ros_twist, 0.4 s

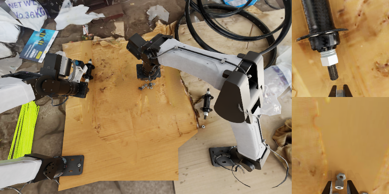R 373 -15 24, 16 8 -98, 5 -100 -7, 21. L 320 278 26, 33 -9 -94, -25 -97 0, 10. Camera 76 7 547, 35 -2 -94, -5 -100 1

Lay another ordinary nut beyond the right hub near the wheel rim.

right_twist: {linear: {x: 0.000, y: 0.000, z: -0.001}, angular: {x: 0.00, y: 0.00, z: 0.00}}
right_gripper: {position: 0.021}
left_twist: {linear: {x: -0.002, y: 0.000, z: -0.003}, angular: {x: 0.00, y: 0.01, z: 0.00}}
left_gripper: {position: 0.000}
